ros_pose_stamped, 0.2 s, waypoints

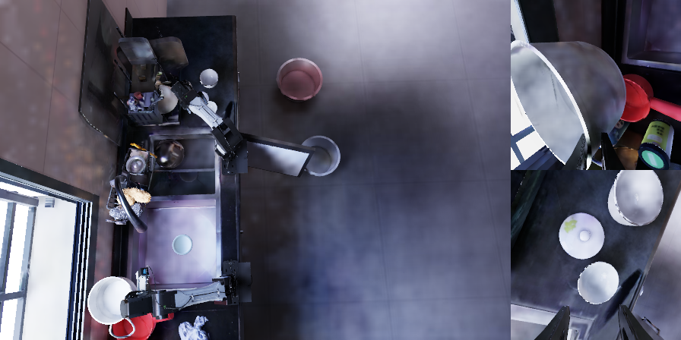R 127 -550 335, -11 -42 -90, -87 -39 29, 46. L 335 333 564, 62 -1 -78, -78 2 -62, 15. Camera -120 193 1983, -1 -23 -97, -100 3 0
right_pose: {position: {x: 0.1268, y: -0.5499, z: 0.3351}, orientation: {x: 0.830, y: -0.510, z: 0.063, w: 0.216}}
right_gripper: {position: 0.0456}
left_pose: {position: {x: 0.3350, y: 0.3335, z: 0.5641}, orientation: {x: -0.661, y: 0.674, z: -0.233, w: 0.232}}
left_gripper: {position: 0.0148}

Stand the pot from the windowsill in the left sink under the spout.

right_pose: {position: {x: 0.1266, y: -0.5500, z: 0.3350}, orientation: {x: 0.830, y: -0.510, z: 0.063, w: 0.216}}
right_gripper: {position: 0.0463}
left_pose: {position: {x: 0.2929, y: 0.2898, z: 0.5396}, orientation: {x: -0.620, y: 0.733, z: -0.204, w: 0.190}}
left_gripper: {position: 0.0000}
